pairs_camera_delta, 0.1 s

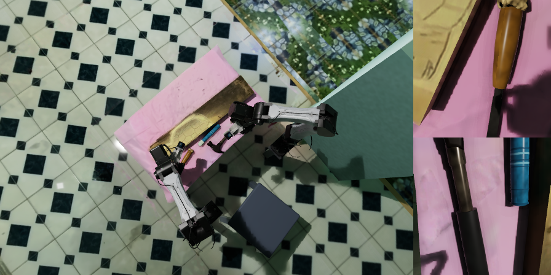R 137 -56 1347, -32 19 93, -65 -76 -6, 43. L -147 126 1304, 5 0 100, 91 42 -4, 51. Camera 1420, 0 -20 -98

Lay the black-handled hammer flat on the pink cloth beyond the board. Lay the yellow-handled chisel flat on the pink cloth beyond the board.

R: position x=-12 y=+20 z=+16 rotation rx=+1.5 ry=+0.2 rz=-6.3 grip=-1 | L: position x=+15 y=-3 z=+22 rotation rx=-0.6 ry=+2.1 rz=+5.3 grip=-1
